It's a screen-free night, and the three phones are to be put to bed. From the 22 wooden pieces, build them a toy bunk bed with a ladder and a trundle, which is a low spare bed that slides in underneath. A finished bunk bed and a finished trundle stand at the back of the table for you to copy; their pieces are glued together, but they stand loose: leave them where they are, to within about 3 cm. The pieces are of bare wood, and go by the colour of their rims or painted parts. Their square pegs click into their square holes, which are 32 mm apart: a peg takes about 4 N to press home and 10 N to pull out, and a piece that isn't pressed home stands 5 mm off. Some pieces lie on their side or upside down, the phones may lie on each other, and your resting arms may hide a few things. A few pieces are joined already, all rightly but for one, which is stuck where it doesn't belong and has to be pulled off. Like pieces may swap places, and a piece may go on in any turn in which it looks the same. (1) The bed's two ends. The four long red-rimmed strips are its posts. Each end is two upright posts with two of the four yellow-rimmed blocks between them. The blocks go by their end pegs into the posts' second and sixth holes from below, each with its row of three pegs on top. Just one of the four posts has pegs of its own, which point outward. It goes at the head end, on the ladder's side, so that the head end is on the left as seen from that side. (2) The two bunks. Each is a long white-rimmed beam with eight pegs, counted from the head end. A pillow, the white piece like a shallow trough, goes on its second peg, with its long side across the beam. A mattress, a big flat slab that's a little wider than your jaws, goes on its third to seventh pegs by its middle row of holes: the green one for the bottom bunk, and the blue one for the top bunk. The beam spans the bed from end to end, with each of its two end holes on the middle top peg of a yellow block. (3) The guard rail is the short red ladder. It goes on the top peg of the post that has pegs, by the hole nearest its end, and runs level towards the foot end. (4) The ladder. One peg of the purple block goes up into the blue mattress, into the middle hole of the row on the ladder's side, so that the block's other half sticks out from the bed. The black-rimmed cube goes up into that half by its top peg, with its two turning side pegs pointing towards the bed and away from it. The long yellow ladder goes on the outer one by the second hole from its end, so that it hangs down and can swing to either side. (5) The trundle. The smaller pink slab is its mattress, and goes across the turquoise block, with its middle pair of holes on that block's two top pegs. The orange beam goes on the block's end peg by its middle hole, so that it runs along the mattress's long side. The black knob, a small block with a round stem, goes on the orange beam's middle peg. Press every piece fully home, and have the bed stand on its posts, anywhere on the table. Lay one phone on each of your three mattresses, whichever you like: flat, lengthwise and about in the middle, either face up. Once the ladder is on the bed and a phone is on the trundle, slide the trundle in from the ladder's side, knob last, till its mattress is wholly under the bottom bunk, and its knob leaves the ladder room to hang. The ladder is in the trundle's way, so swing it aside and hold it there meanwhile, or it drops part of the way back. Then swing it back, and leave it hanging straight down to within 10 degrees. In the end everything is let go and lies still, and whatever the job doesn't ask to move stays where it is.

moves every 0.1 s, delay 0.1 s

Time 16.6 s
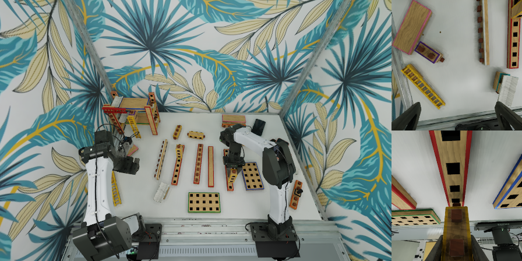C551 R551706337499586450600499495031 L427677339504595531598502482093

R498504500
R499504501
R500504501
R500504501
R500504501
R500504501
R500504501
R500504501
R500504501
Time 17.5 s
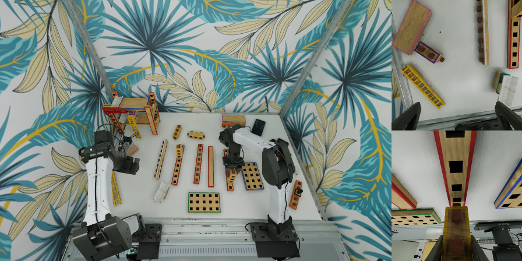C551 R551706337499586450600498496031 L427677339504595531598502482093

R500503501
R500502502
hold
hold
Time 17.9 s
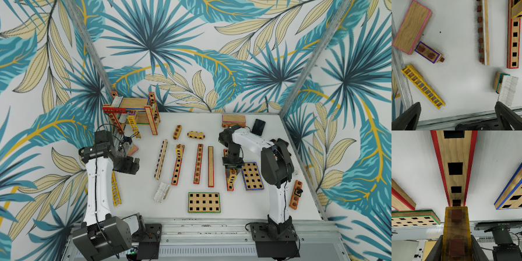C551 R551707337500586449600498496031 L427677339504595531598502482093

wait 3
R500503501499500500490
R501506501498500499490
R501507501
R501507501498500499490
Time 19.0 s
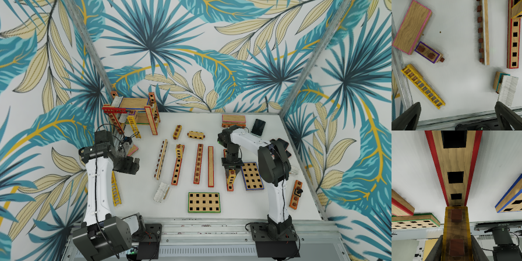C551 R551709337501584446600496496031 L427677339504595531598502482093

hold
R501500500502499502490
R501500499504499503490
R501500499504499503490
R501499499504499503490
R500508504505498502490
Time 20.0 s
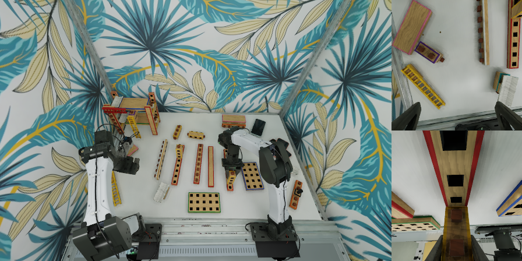C551 R551711337500586449600497496031 L427677339504595531598502482093

R499523516509497501490
R498522516508497501490
R498522516508497501490
R498523516508498501490
R498522516508498501490
R498522516508497501490
R498522516508497501490
R499509507504498501490
R501495498500499501490
R500495499
R500496499
R500496500
R501496500
R501496500
R501496500
R501496500
R500496500
R500497500
R500497500
R500497499
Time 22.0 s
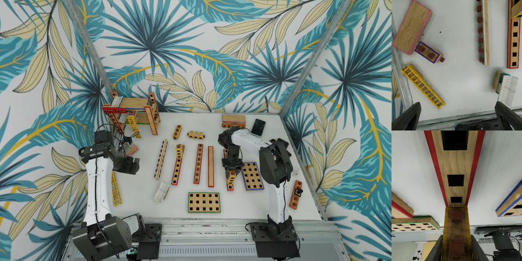C551 R551711337500586449600498497031 L427677339504595531598502482093

R500497499
hold
hold
hold
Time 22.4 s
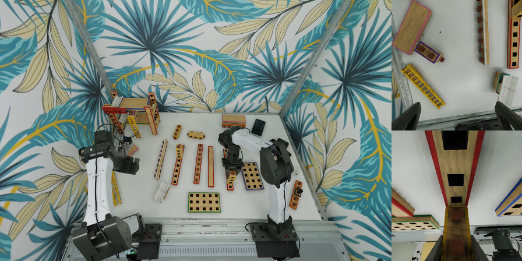C551 R551710337500587450600499497031 L427677339504595531598502482093

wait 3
R500502499
R500504499
R500504499
R500504499
R500503500
R500503500
R499503500500501500523
R499503500500501500523
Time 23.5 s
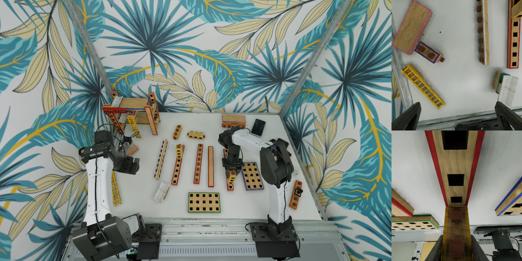C551 R551710337500586449600498497032 L427677339504595531598502482093

R499503500500501501521
R499503501
R499502501
R498501502
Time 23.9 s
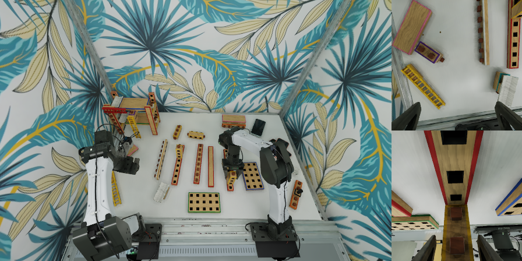C551 R551710336500586449600498497052 L427677339504595531598502482093

R499501502
hold
hold
hold
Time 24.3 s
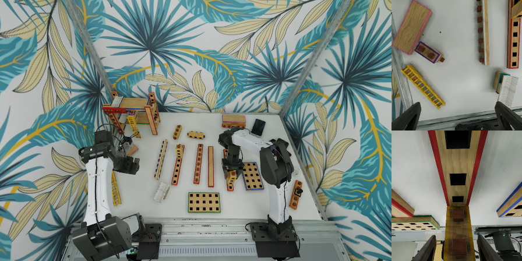C551 R551711337499586449600499497052 L427677339504595531598502482093

hold
R502493502498499498500 L497498522504498501500
R504486505497499497500 L494496543508495502500
R502482513499499498500 L500498567510496502500
R501485518500500499500 L508499580511498502500
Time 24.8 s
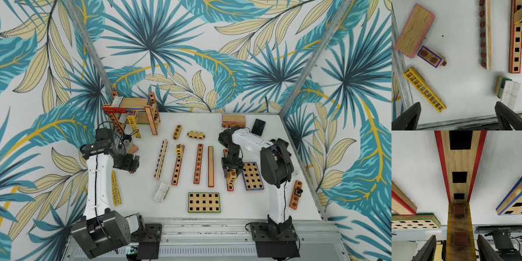C551 R550707339498587451600500497052 L427678347503594533599503484093

R504494511 L519503584511500501500
R506502503495499497500 L525506583512499501500
R507506495493498496500 L532509579512499500500
R506506495494497496500 L537510578512499499500
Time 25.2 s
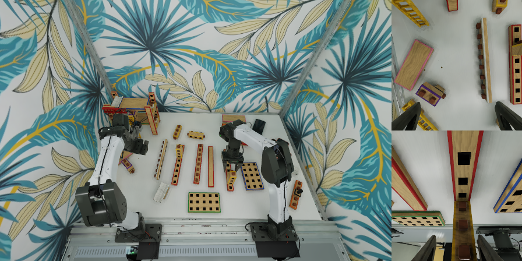C551 R550704343496589454600502495052 L435683371504592538598504481093

R505505496494498496500 L542512575512499498483
R505505496494498496500 L546514572512499498483
R505504496495498496500 L551518565511499497477
R505500494496499497500 L554521562510499497486
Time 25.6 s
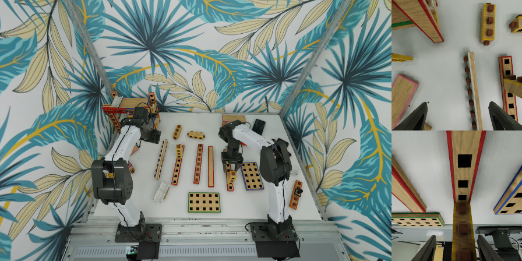C551 R550706343497588452600501496052 L450690391508590544597503478071

R505496494497499498500 L556524554509500497483
R504495494497500498500 L558526548509501497490
R504495494497500498500 L549526539508501497494
R504495493496500498500 L541525536507501498500
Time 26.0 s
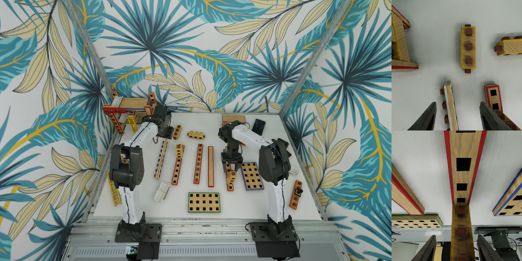C551 R550706344498588453600501497052 L468701403512588547597501474054

R504496493496500498500 L521527529505500499500
R504496492496500498500 L507531523502498500500
R504496492496500498500 L501522514
R504496492496500498500 L502511510
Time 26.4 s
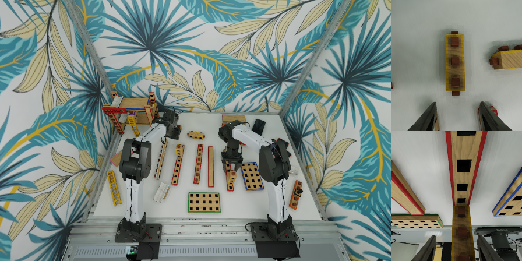C551 R550706344498588453600501497052 L473712408512588546596500473054

R504496492496500498500 L503500509503499500500
R504496492496500498500 L503496509504499500500
R504496492496500498500 L502496508504499500500
R504496492496500498500 L502498506
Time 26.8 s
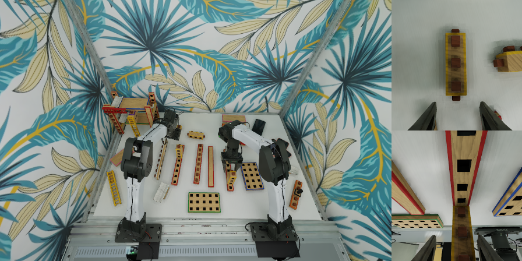C551 R550706344498588453600501497052 L473712410512587548597501474054

R504496492496500498500 L501500503
R504496492496500498500 L501501501
R504496492496500498500 L500502500
R504496492496500498500 L501503499
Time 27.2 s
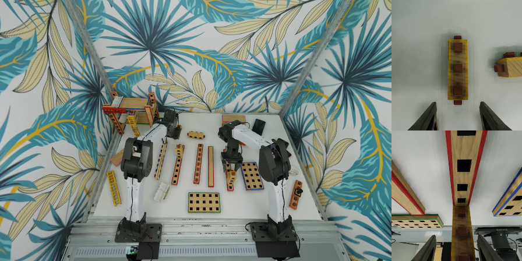C551 R550706344498588453600501497052 L473711411512586550597501475054

R504496492496500498500 L501503499
R504496492496500498500 L501502499
R504496492496500498500
R504496492496500498500
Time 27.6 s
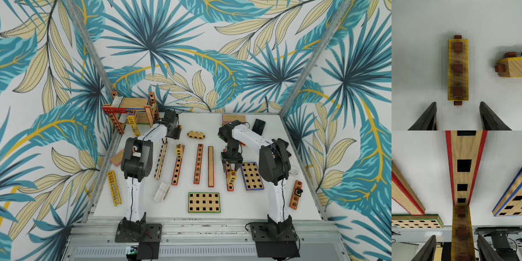C551 R550706344498588453600501497052 L473712411511586549597501475054

R504496492496500498500
R504496492496500498500 L502506503
R504496492496500498500 L504511508500501499500
R504496492496500498500 L504510508
R504496492496500498500 L504510507
R504496492496500498500 L504508507
R504496492496500498500 L505506508
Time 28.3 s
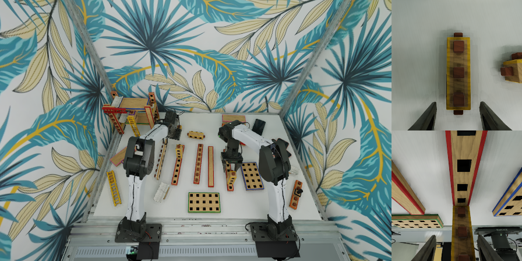C551 R550706344498588453600501497052 L473717413511587548597501475054

R504496492496500498500 L505504507
R504496492496500498500 L504504504
R504496492496500498500 L504504504
R504496492496500498500 L504505505500502499500
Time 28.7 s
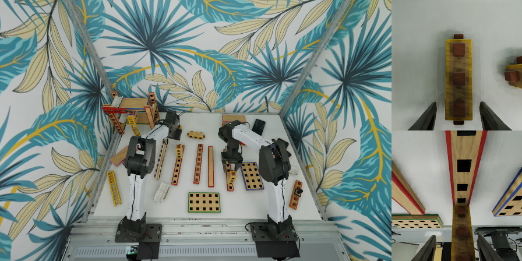C551 R550706344498588453600501497052 L474719414511587549597501475054

R504496492496500498500 L505507505
R504496492496500498500 L505507504
R504496492496500498500 L503505501
R504496492496500498500 L503502501
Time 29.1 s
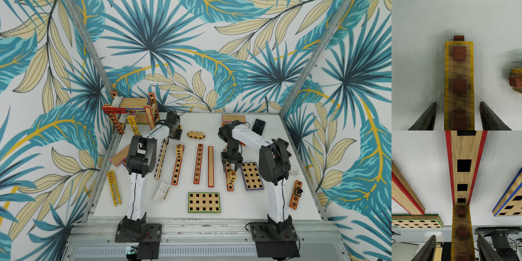C551 R550706344498588453600501497052 L474721415511587548597501475054

R505496492496500498500 L503499501
R504496492496500498500 L503499501
R504496492496500498500 L503499501
R504496492496500498500 L503499501
R504496492496500498500 L503499500500501499460
R504496492496500498500 L503500500500501499460
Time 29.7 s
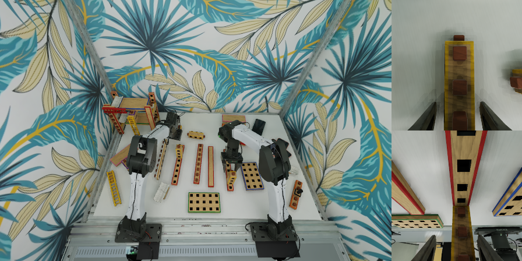C551 R550706344498588453600501497052 L474721416511587548597501475036

R504496492496500498500 L502500500500501500464
R504496492496500498500 L501500500500501500469
R505496492496500498500 L501500500500501500469
R505496492496500498500 L501500500500500500469
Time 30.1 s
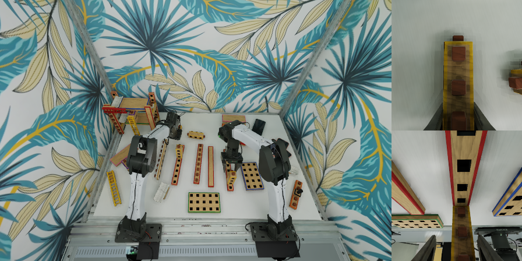C551 R550706344498588453600501497052 L475721416512587548597501474031

R504496492496500498500
R504496493496500498500
R504496493496500498500
R504496493496500498500
R504496493496500498500
R504496492496500498500
R503496492496500498500
R504496492496500498500
R504496492496500498500
R504496493496500498500
R504496492496500498500
R504496492496500498500
R504496492496500498500
R495491496500491512500 L498492497498500500490
R487486499503483526500 L497484495496501501490
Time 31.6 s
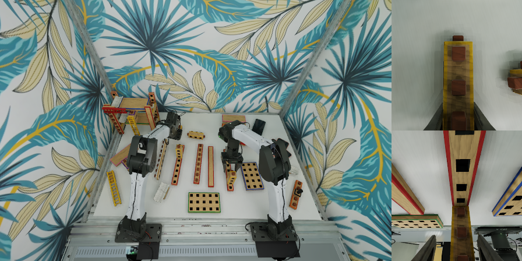C551 R550706344498588452600502498052 L475721416512587548597501474031

R485479501508479534500 L499478493496504500490
R483471506513479539500 L502475491496507500490
R482466512520480540500 L508472488497514498490
R480467517525480541500 L514464488499521497490
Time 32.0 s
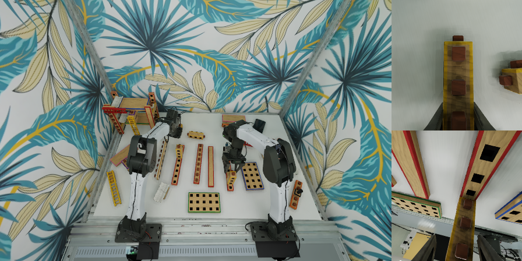C551 R550700341481585451594529515052 L476717415514589544595500469031

R478471523529480540500 L524460482502529494490
R474474531533480540500 L531457475503535493490
R470476542538481540500 L534457469505538491490
R469476548542481540500 L535457466506540490490
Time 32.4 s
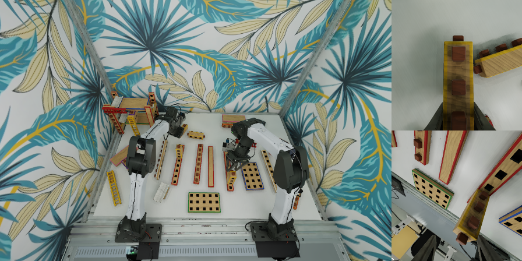C551 R549692341463583458578552534052 L483710411530588538583495444031

R468475553544481539500 L534459464508541489490
R467473556547481538500 L532463460508541488490
R466471559549481537500 L530465458509540487490
R466468560550481536500 L530464456510540485490
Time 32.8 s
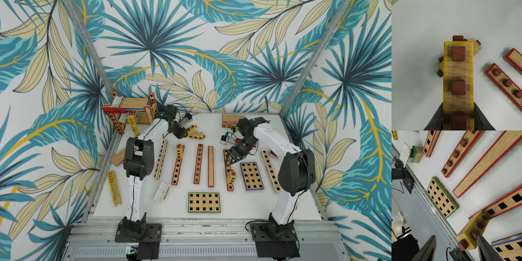C551 R545688348445579472555559558052 L492703403551581528556494418031

R467465562551481535500 L529460456512539484490
R467462564553481534500 L529456455514538482490
R467459566554482533500 L526455455514535481490
R467457567556482532500 L523455455514533481490
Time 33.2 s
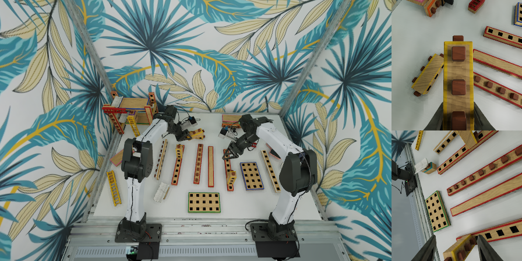C551 R540685358431570484532549581052 L500695394569571516524498403031

R469456567555483530500 L516459462512526483490
R471458565553484528500 L510464467509520486490
R472462562548487524500 L505472475505513490490
R473464557545489522500 L503478480502508492490
